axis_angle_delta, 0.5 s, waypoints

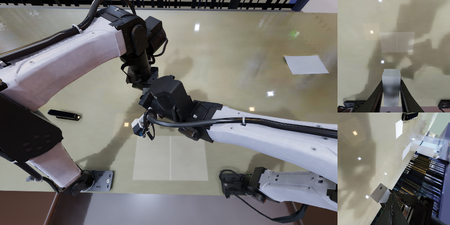R 279 90 162, 53 69 -49, 6 54 84, 0. L 335 87 144, 10 0 -99, -3 -100 0, 29. Camera 53 -5 549, 41 1 -91, 2 -100 0

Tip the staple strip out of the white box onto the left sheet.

right position: -0.4 -0.8 -2.2; rotation: -0.86 0.41 -0.30 2.4
left position: 0.0 0.0 0.0; rotation: -0.20 0.67 0.72 0.2; gripper: 1.9
